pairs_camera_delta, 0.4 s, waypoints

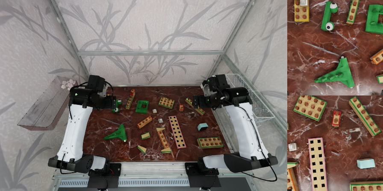R 335 46 677, 1 19 98, 100 -1 -1, 93. L -214 50 671, 0 19 98, 100 -3 0, 93. Camera 886, -1 -64 -77

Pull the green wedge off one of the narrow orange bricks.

R: position x=-45 y=+76 z=+20 rotation rx=+5.2 ry=-1.6 rz=+1.3 | L: position x=+88 y=+45 z=+43 rotation rx=-8.6 ry=+4.7 rz=-11.3 grip=-11
